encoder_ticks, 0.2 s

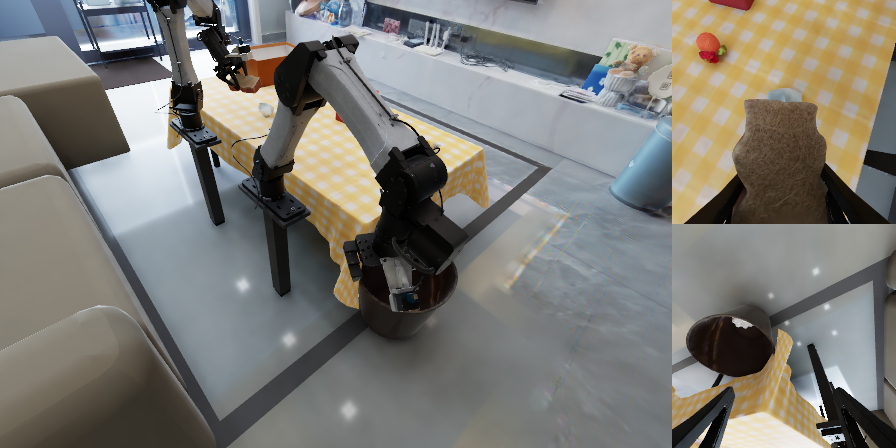R joints -92 120 94 -71 -4 26, -4 -597 63, 7 13 -99, -87 49 0, 94. L joints 41 94 59 -66 37 109, 241 309 100, 28 -55 -79, -90 -44 -1, 62. Camera -350 -814 553, 52 51 -68, 74 -68 5
996,3418,3118,1236,2004,2347,94,2519,3115,2722,1293,2464,3285,62

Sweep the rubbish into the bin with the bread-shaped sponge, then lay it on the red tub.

996,3418,3118,1236,2004,2347,95,2543,3138,2734,1258,2464,3330,48
